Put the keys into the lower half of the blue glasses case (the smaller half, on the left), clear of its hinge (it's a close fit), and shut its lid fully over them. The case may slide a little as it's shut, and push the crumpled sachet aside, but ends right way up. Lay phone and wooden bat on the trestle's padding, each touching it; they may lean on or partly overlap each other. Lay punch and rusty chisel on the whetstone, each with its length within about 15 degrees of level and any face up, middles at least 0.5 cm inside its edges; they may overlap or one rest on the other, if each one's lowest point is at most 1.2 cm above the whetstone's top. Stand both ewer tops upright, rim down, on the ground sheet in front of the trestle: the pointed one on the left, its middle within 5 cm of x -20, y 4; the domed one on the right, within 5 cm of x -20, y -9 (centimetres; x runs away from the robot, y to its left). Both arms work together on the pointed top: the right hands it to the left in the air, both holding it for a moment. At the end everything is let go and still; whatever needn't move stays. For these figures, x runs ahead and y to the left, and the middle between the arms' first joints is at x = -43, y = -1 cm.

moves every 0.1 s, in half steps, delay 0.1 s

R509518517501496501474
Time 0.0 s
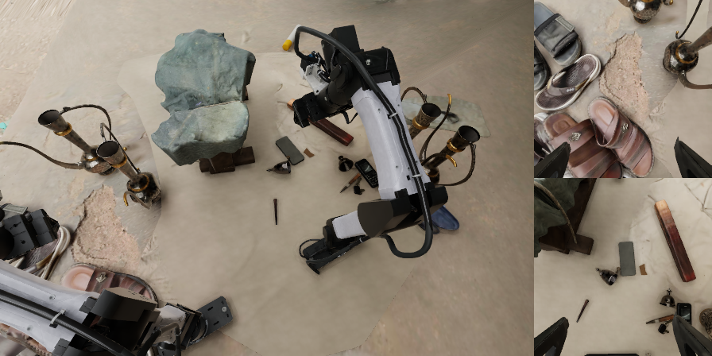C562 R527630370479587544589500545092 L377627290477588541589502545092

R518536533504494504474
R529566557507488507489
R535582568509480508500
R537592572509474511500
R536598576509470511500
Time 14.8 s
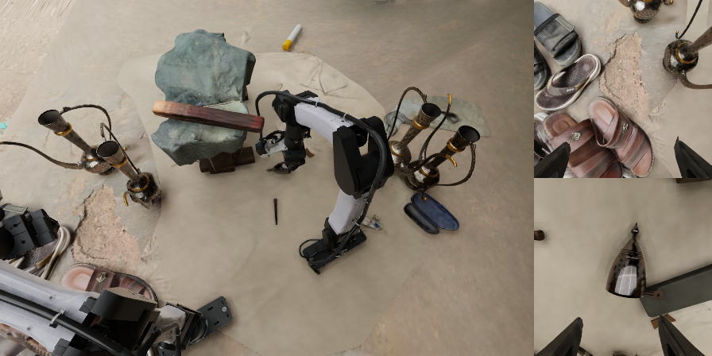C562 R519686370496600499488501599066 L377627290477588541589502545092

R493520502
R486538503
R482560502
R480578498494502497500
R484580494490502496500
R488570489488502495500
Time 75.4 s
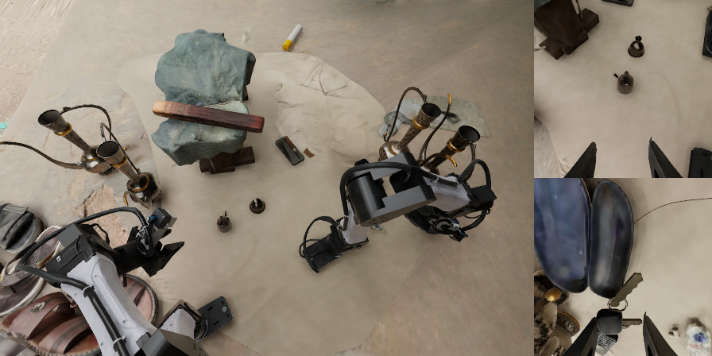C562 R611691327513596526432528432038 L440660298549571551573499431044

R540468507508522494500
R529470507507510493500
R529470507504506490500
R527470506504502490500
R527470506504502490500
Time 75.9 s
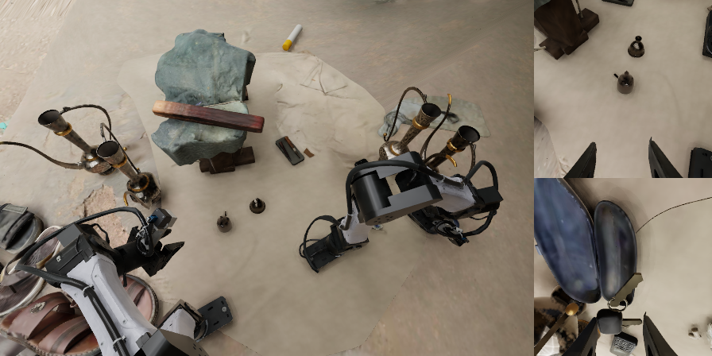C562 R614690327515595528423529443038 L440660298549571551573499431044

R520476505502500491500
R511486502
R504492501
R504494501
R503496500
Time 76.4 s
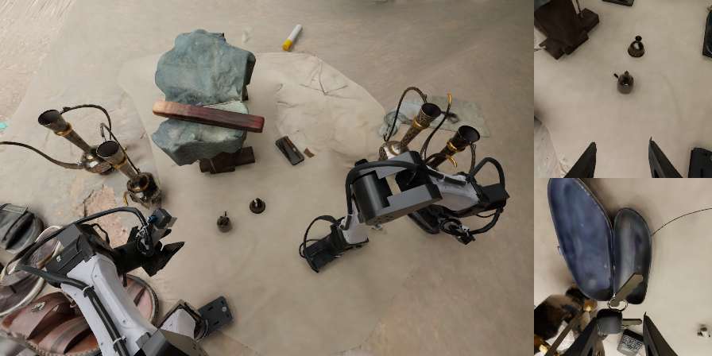C562 R617688328518594529424532444038 L440660298549571551573499431044

R503496500
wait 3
R500514500
R500532503
R493544502
R476560500498502511500
R472564498498502514500
R472562498498502514500
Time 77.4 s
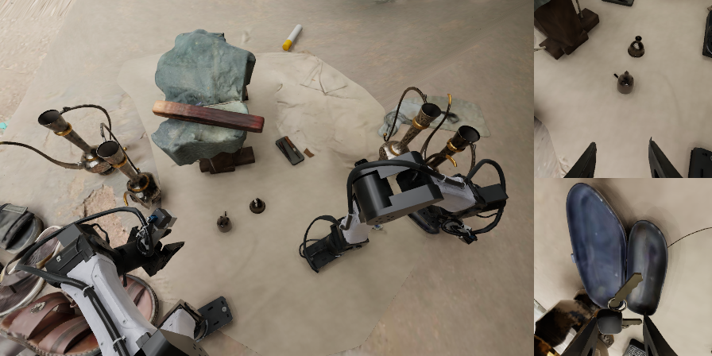C562 R621690329524592530426538445038 L440660298549571551573499431044

R472558498496500513500
R472556498496500513500
R472548498496500513500
R470540497496500513500
R472534498496498513500
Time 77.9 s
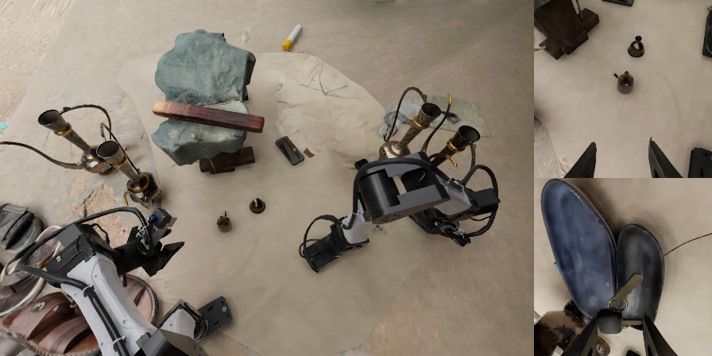C562 R621695329524592530425537446038 L440660298549571551573499431044

R474532498498498511500
R474532498498498511500
R473530500498498511500
R479524499498498509500
R487514499
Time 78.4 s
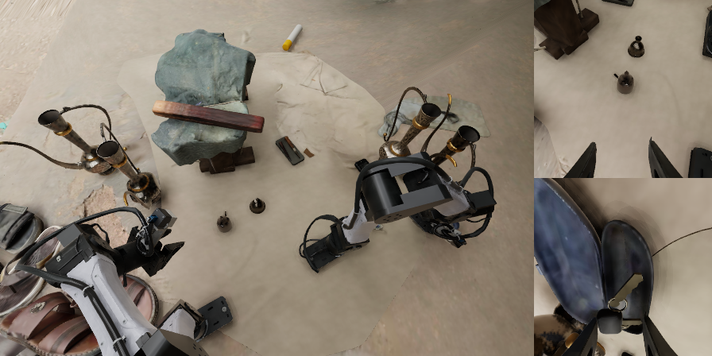C562 R619697328521593530423534445038 L440660298549571551573499431044

R493506499
R497504500
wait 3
R497504500
R496504499
R496504499499500501514
R496504499499500501508
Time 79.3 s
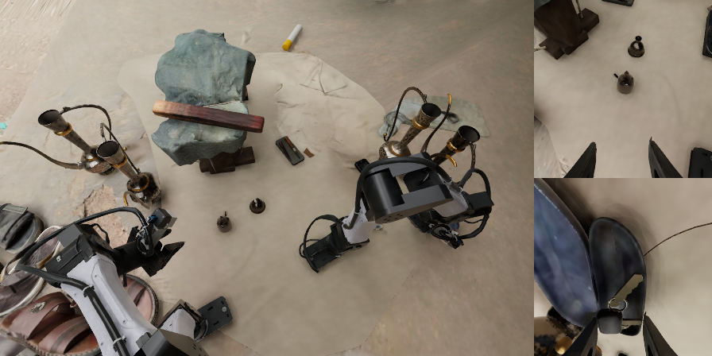C562 R618698328520594529423533445041 L440660298549571551573499431044

R496502499
hold
R503496500
R504496498
R503496500
R500470494
R495444490500500497500
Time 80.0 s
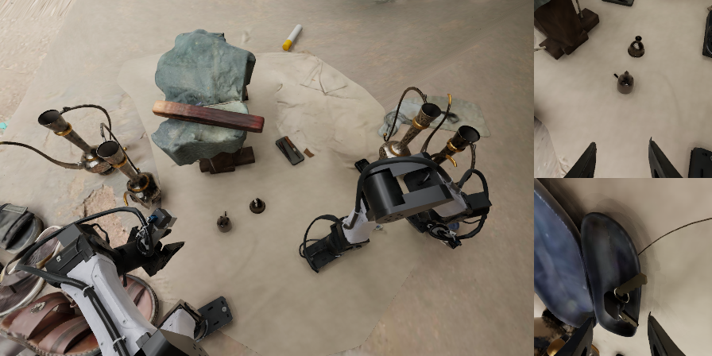C562 R616699328518594529423531445047 L440660298549571551573499431044

R480436471495506476500
R471434457492508452500
R517464464478512480500
R577492481465514517500
R632504499461514546500
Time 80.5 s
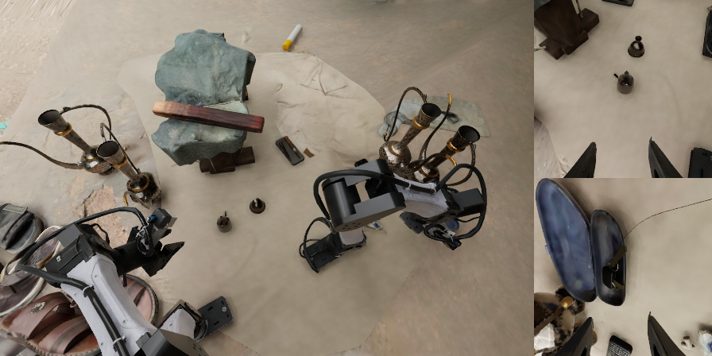C562 R613691324526594523424534445047 L440660298549571551573499431044

R650498508462514550500
R653488511468512538500
R642490511472510534500
R608492507478508524495
R587496506484506515495
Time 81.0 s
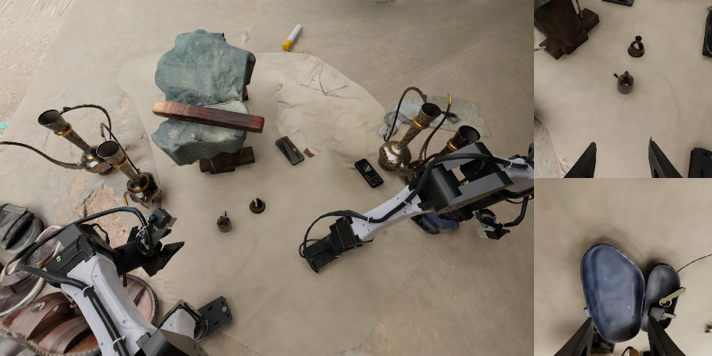C562 R638692327486599500417489445045 L440660298549571551573499431044

R550494502489506506494
R530496500493504499494
R511496497496504499494
R507496495497504497494
R507498495497502497495
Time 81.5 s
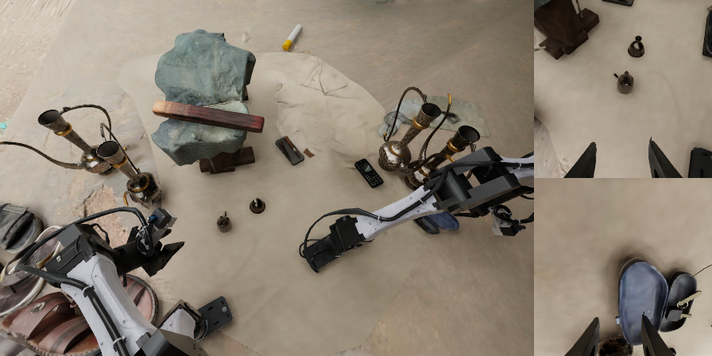C562 R646692328481598496417482447034 L440660298549571551573499431044

R507498495
R506498497
R504498498
hold
hold
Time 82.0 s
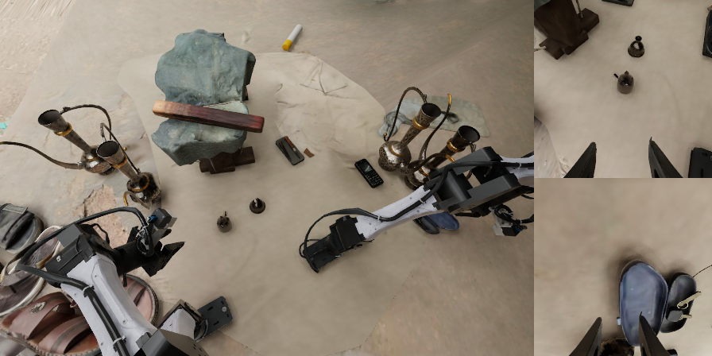C562 R647692327482598495417482448031 L440660298549571551573499431044

hold
R496524499
R490546499
R479560497
R472558496499498507500
R476544497
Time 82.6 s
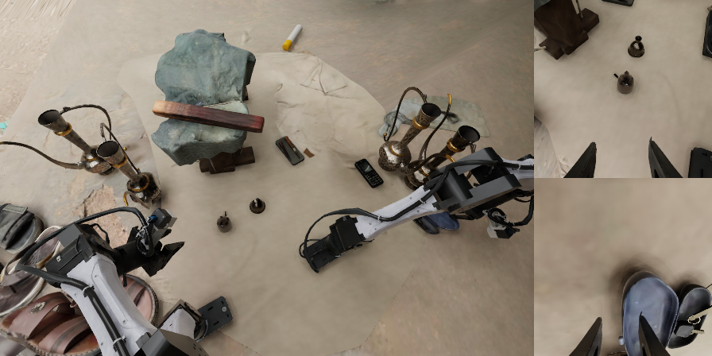C562 R646699327482598495417482448031 L440660298549571551573499431044

R481534497
R483524498
R486516498
R487510499
R490510499
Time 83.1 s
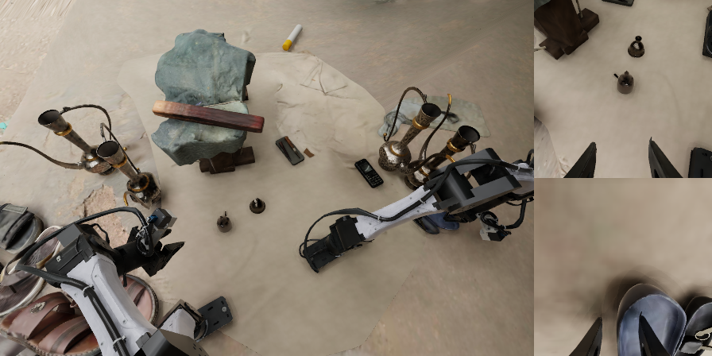C562 R645703327482598495417482448031 L440660298549571551573499431044

R490510499
R490510499
R490508499
R492506500
R492506500
R492506500
R490506499
R492506500
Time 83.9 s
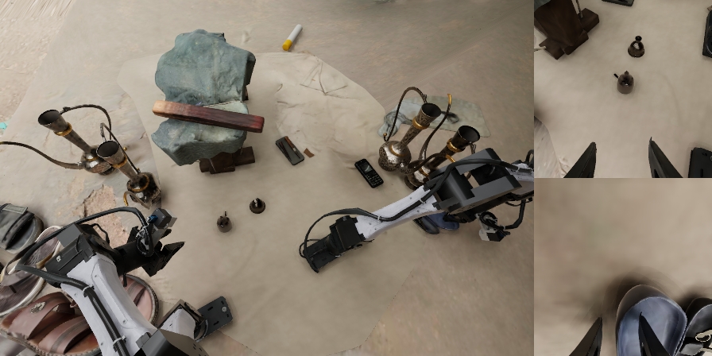C562 R645703327482598495417482448031 L440660298549571551573499431044

R492506500
R492506500
R492506500
R492506500
R492506500
R492506500500498503495
R492504500500498503495
R490504499500498503493
R489504498499498504493
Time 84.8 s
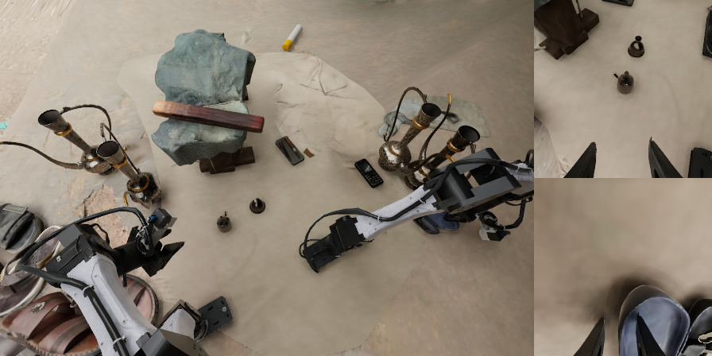C562 R645703327483598495417482447025 L440660298549571551573499431044

R489504498499500504493
R494504500500500503493
R496504502501500501493
R496504502501500501494
R497504503501500501495
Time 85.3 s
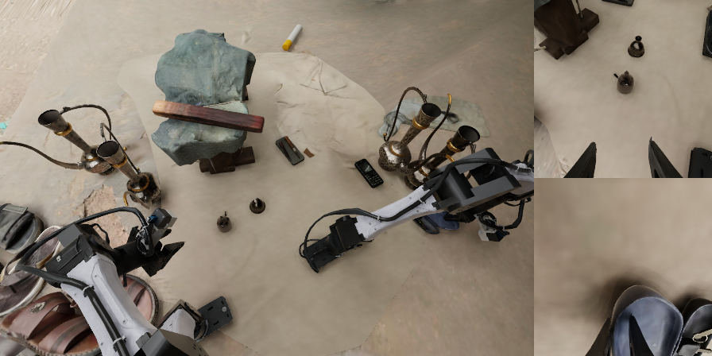C562 R644703326482598494417481447013 L440660298549571551573499431044

R497506503501500501495
R496504502503500503495
R496504502503500503495
R496504502501500501495
R496504502503500503506
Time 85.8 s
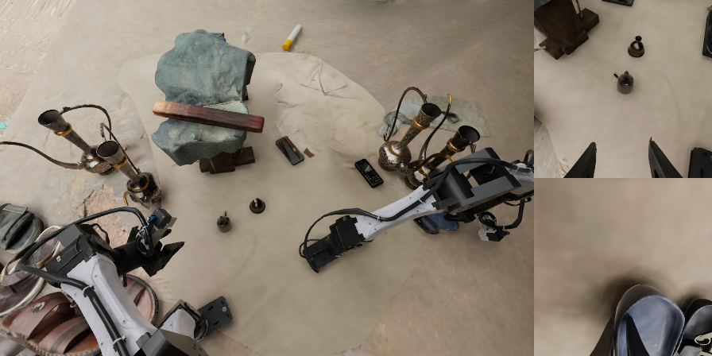C562 R644703327482598494417481447009 L440660298549571551573499431044

R496504502
R496504502
R496504502
R496504502
R496504502
R496504502
R496504502
R496504502
R496504502
R496504502
R496504502
R496504502
R500490497
R501476493
R512474481506500503500
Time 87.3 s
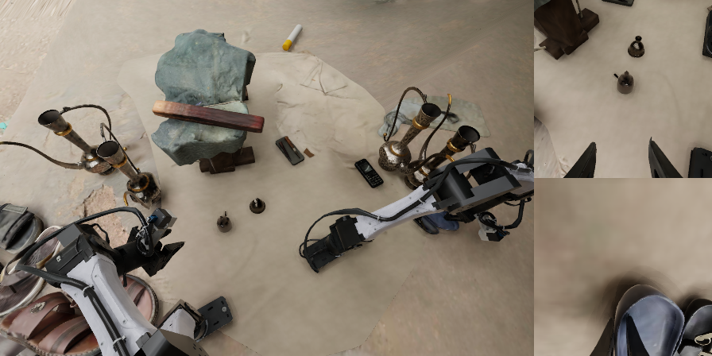C562 R644703326482598494417481447009 L440660298549571551573499431044

R520472472
R535476462508500494500
R540478453507502490500
R539480454508500488500
R538480456508500486500
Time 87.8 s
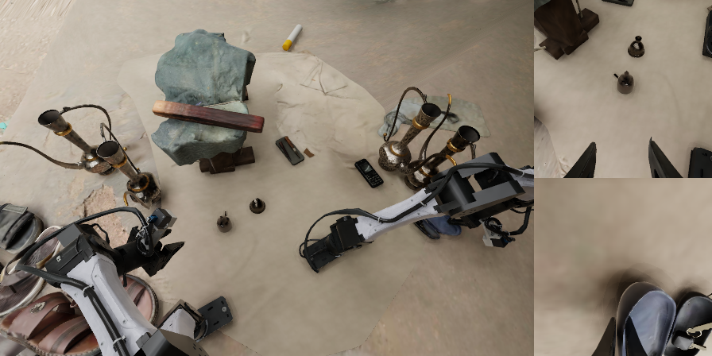C562 R644701322479598496418480446007 L440660298549571551573499431044

R534480466505500486500
R529480472501500487500
R527480476498498487500
R527480476498500487500
R527480476498500487500
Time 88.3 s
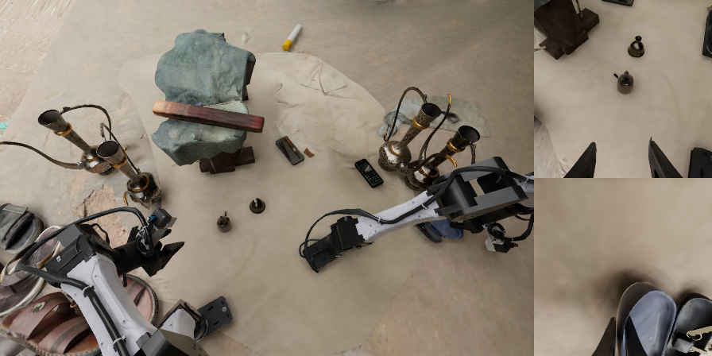C562 R645701320479598500418482445007 L440660298549571551573499431044

R527480476498502487500
R526480478497500489500
R522482482495500490500
R519482488495500490500
R514482494497500492500
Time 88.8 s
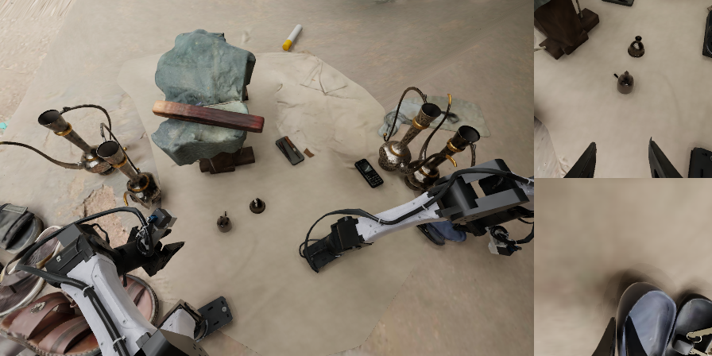C562 R646701317481598500418484446007 L440660298549571551573499431044

R510484498
R507486501
R506486505
R503490506503500497506
R502492507
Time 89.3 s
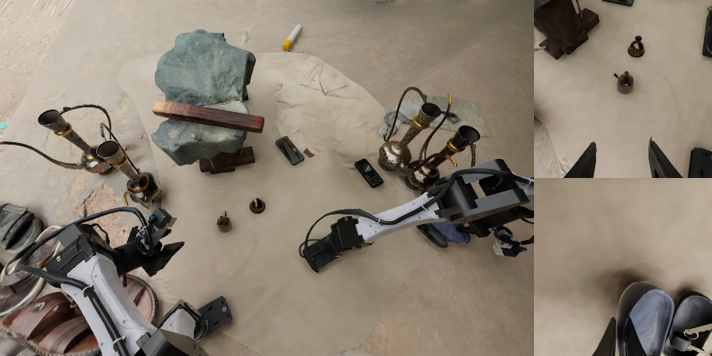C562 R648700316484599497418485446007 L440660298549571551573499431044

R499494507
R499496507
R499498507
R499500507
R496500507
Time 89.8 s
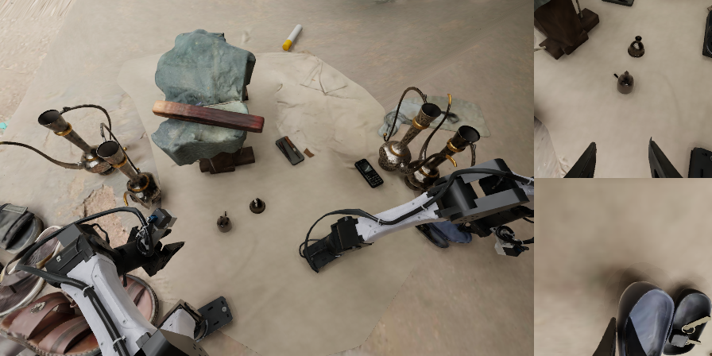C562 R648699316485599497417486445007 L440660298549571551573499431044

R496500507
R497500506
R497502506
R497500506
R497500506
R499502504
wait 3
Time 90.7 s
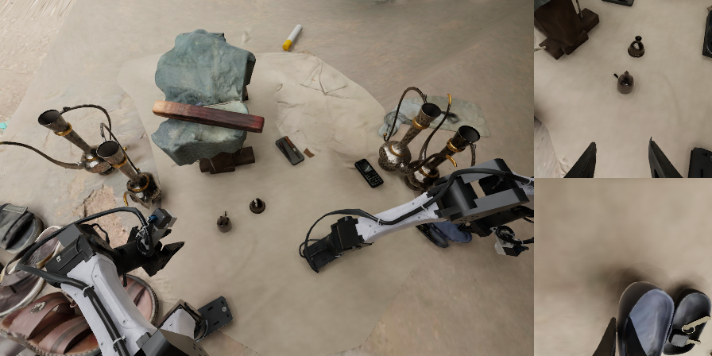C562 R649699316485599498417486445007 L440660298549571551573499431044

R496492499514502485500
R494482495525502466500
R481470491538500453500
R468464484545498449500
R460472485549494447500
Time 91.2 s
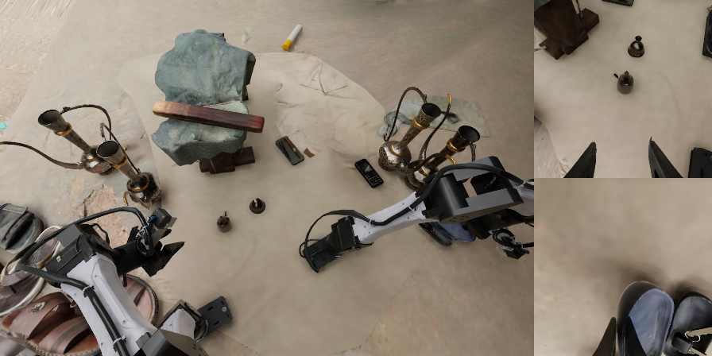C562 R650694316510599513416515448006 L440660298549571551573499431044

R456482489549490447500
R449492494550488448500
R446496499552486447500
R442500504553486445500
R438504508553486445500
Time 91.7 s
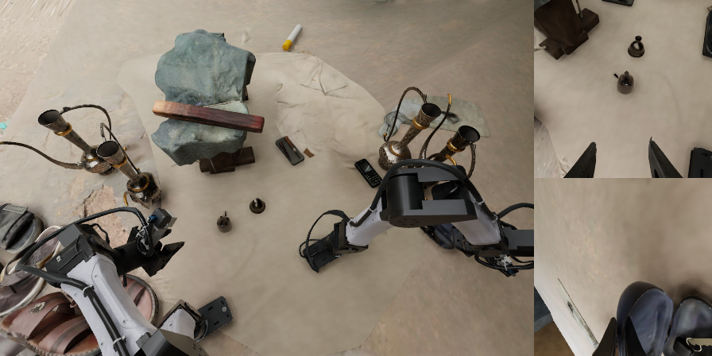C562 R647687311554574541437568462006 L440660298549571551573499431044

R440508515546486458500
R441514519541486473500
R447516522537488480500
R450522519537490483500
R453534516538492489500
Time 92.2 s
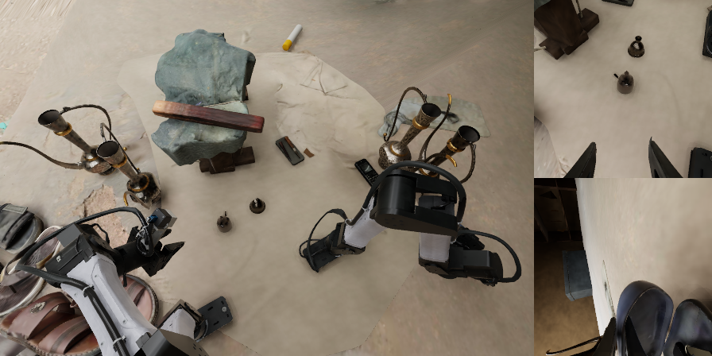C562 R642683310574536557473593476006 L440660298549571551573499431044

R450542513539492496500
R457544515533492509500
R464544516525494520500
R474534514516496518500
R480526506510498512500
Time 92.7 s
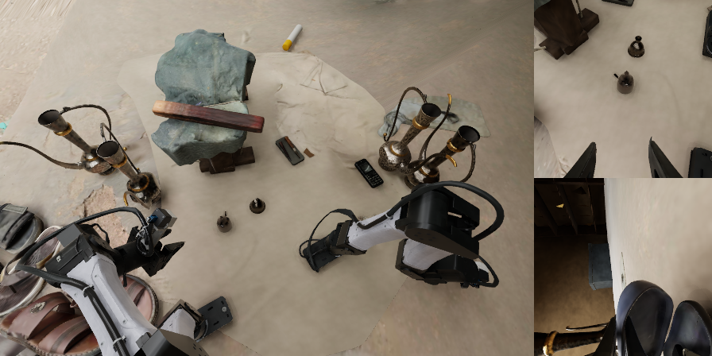C562 R638684311575519563484598490006 L440660298549571551573499431044

R483530504508500512500
R483530504506500511500
R486524503505500510500
R493514502
R497506500
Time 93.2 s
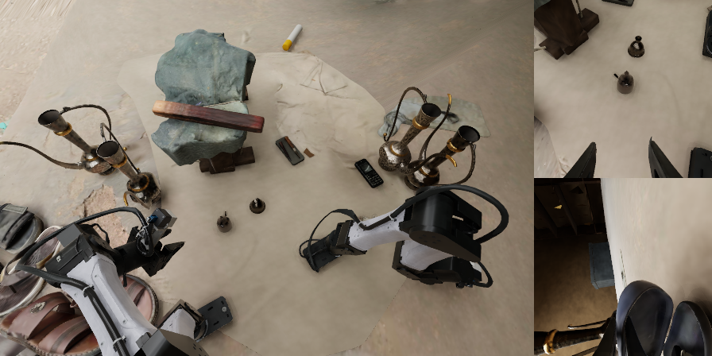C562 R636686312574520565480598493006 L440660298549571551573499431044

R499506499
R499506499
R499506499
R499504499
hold
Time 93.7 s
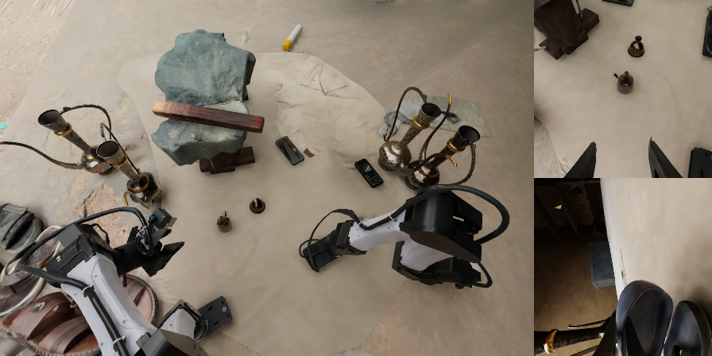C562 R635686312574520565479598494006 L440660298549571551573499431044

hold
hold
R500502500499502501518
R500502500499500501518
R503498500497500497510
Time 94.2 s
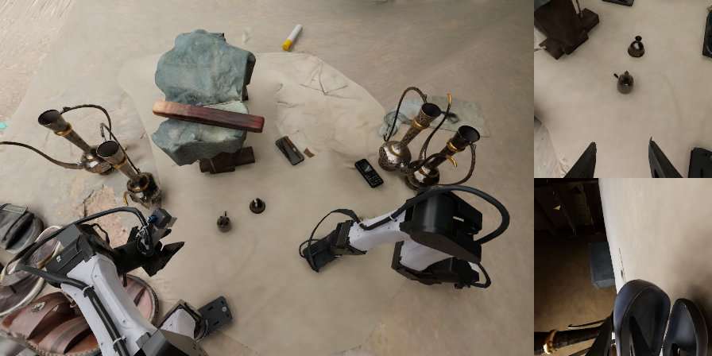C562 R635687312573521565477597495019 L440660298549571551573499431044

R506492497495500493500
R506492497497502494500
R506492497497502494500
R506496497490502505527
R504500498485504513527
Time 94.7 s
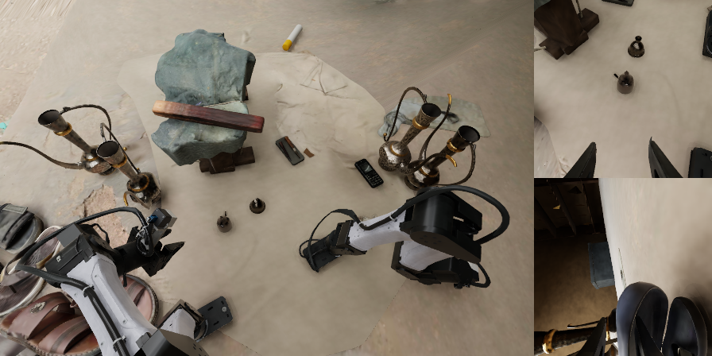C562 R634688313573522565475597495031 L440660298549571551573499431044

R511484497473504508512
R522472491466504501500
R524476492463502504500
R522480491461502507500
R522480491458502510500
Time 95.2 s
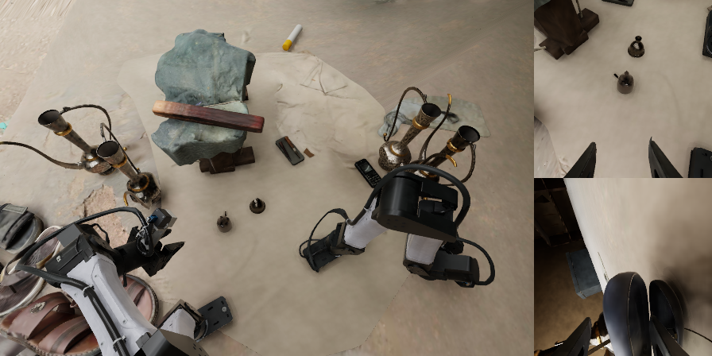C562 R632691313567543560456589486050 L440660298549571551573499431044

R522480491458504510500
R521484489451502523512
R516488488446502540512
R509490478444500541506
R503492467445500536500
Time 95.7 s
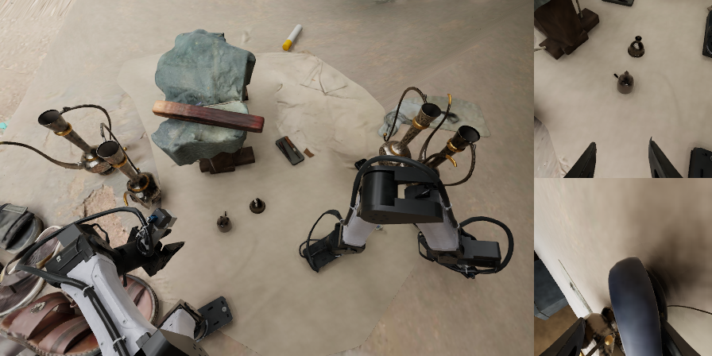C562 R629692314548574548433566466062 L440660298549571551573499431044

R481504461454500529500
R468512457464500521500
R454514458466498528500
R453506460465498535500
R472498463464498530500
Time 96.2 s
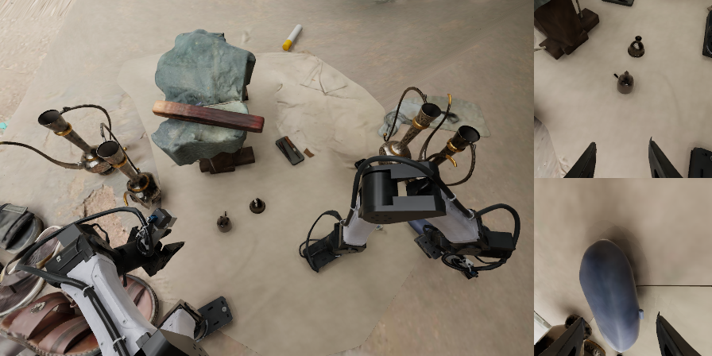C562 R619694308524593529420536452062 L440660298549571551573499431044

R487498469467498524500
R496500480478498515500
R504498487485498508500
R510474493490500502500
R511452497493500499500
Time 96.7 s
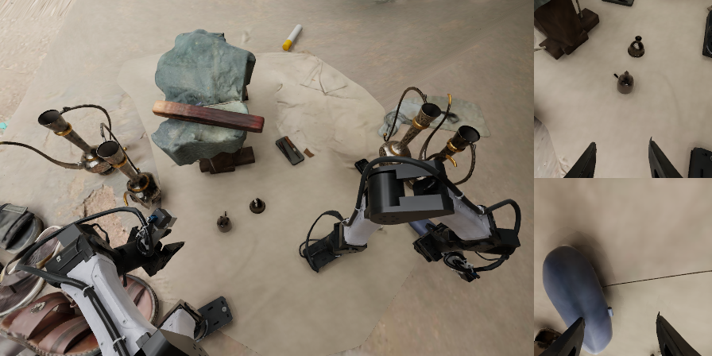C562 R615695304510598516417517448062 L440660298549571551573499431044

R514422497487500496500
R515400498479500494500
R520390496470502489500
R521394492465504487500
R515416489470506489500
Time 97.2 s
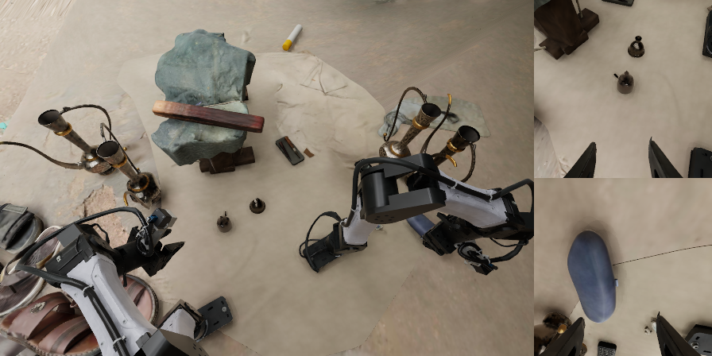C562 R615681304507599507418510444062 L440660298549571551573499431044

R514434488474508490500
R511456488483508492500
R510468493488506492500
R507478495493504493500
R506480497494504495500
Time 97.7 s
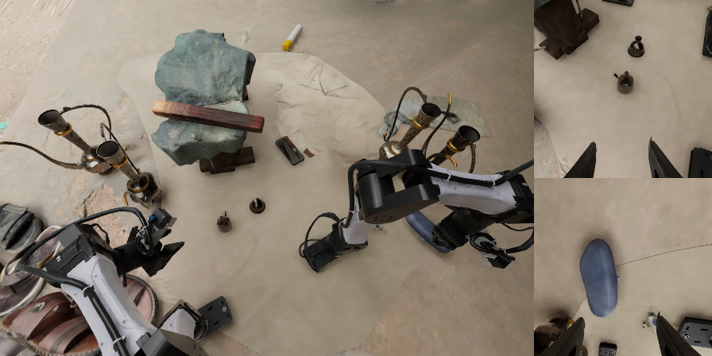C562 R616673303509600496417505444062 L440660298549571551573499431044

R504480498494504495500
R506480500495502493500
R506482500497502494500
R504488498
R501494499
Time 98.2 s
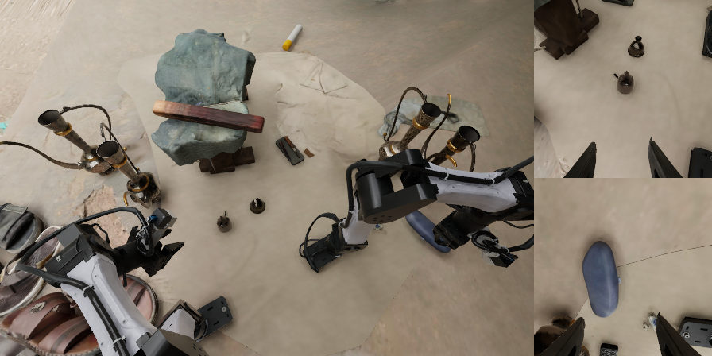C562 R617672303511599494417506445062 L440660298549571551573499431044

hold
hold
hold
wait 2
R474504517497478497500
R449508532493456493500
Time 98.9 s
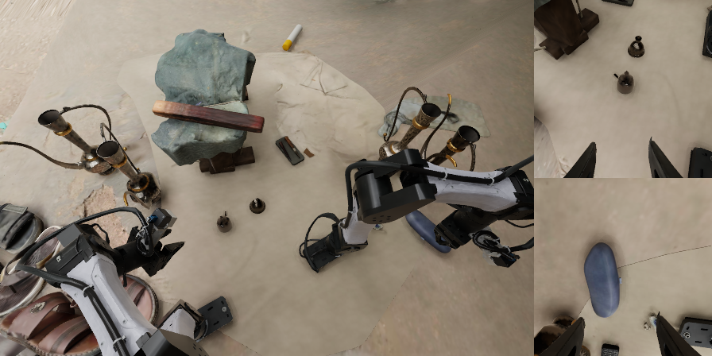C562 R617671303512599494417506445062 L440660298549571551573499431044

R418516544487432493500
R411524549484420491500
R413530548481412494500
R416532547479410494500
R424532544477408495500
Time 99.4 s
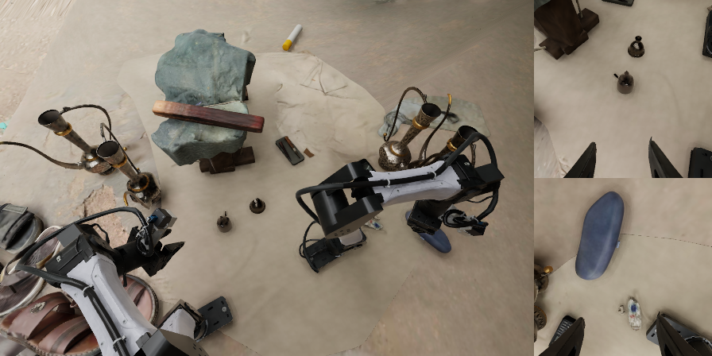C562 R600671313523597495451507413062 L440660298549571551573499431044

R427532541476410497500
R436532537473410503500
R443534535471412505500
R456534536469412507500
R461534537468412508500
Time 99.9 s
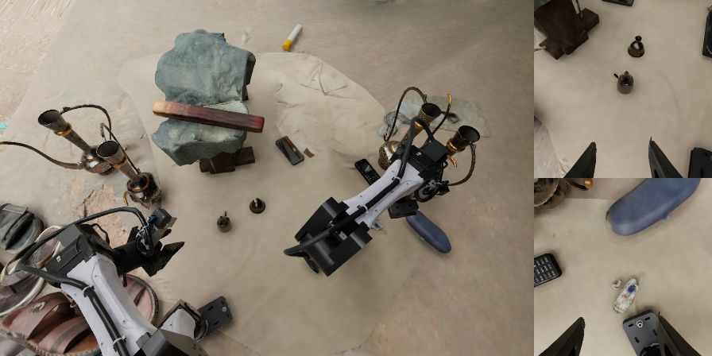C562 R586674324529596500512496401062 L440660298549571551573499431044

R469536542464414510500
R474538546462414511500
R485534554461414513500
R496524564465412511500
R503518582467412513500
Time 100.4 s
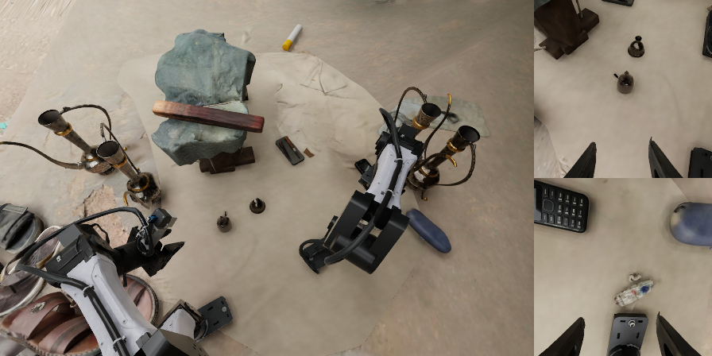C562 R580679334523597494565480427062 L440660298549571551573499431044

R504518588467410516500
R504520596465410520500
R504520599464412521500
R503522600463412523500
R503524600460412523500
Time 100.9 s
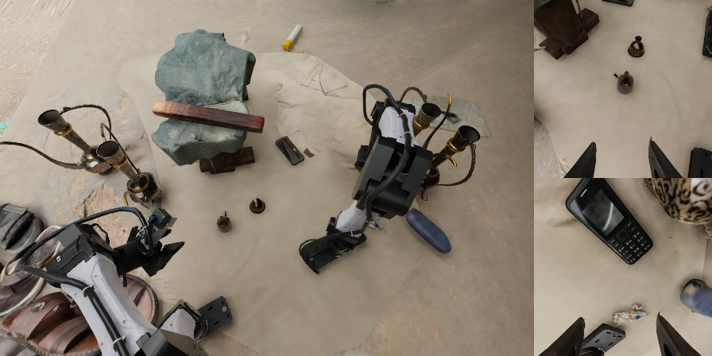C562 R582681354519597485595478478062 L440660298549571551573499431044

R501526602459412524500
R503526603460412526500
R504526588466426523500
R504526569471438520500
R503522538481460515500
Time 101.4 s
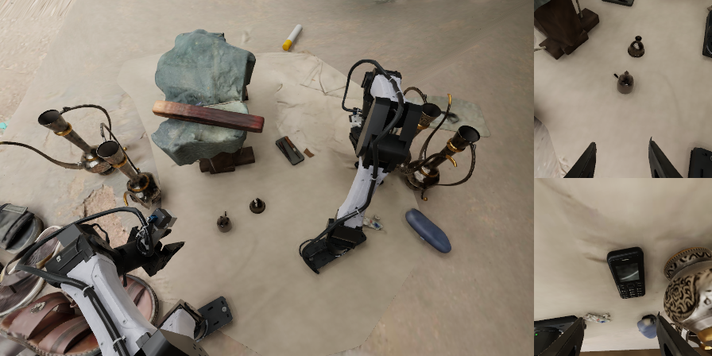C562 R583683375517594470595493532062 L440660298549571551573499431044

R502522515488476510500
R500520500490486507500
R500520497492492506500
R500520497493494505500
R500520497492496503500
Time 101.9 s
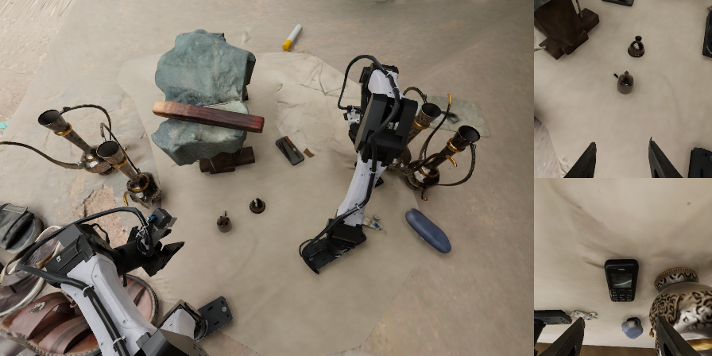C562 R584683379518593469590497544062 L440660298549571551573499431044

R500518497493498505500
R499514499
R499504499
hold
hold
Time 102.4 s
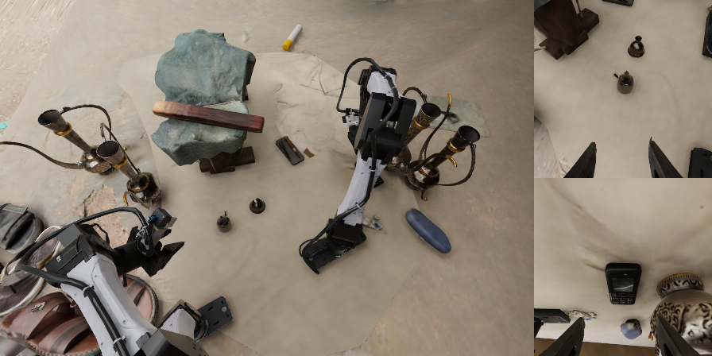C562 R584685378517593466589500545062 L440660298549571551573499431044

R501520496
R504538493
R504564484
R505578474
R504570472493502502500
R506560470493502502500
R505546477
